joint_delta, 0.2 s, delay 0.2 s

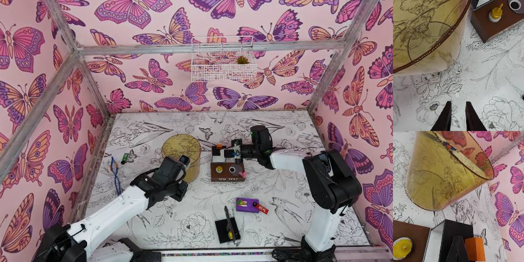R joints 19 109 59 16 -47 -70, 393 -31 128, 28 88 -38, 78 2 62, 0. L joints -36 68 43 -34 -2 -4, 244 136 123, 45 -28 -85, -52 -86 1, 18. Camera -117 66 887, 64 0 -77, -2 -100 -2

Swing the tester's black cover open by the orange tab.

R484470476498505483501 L500500500500500500501
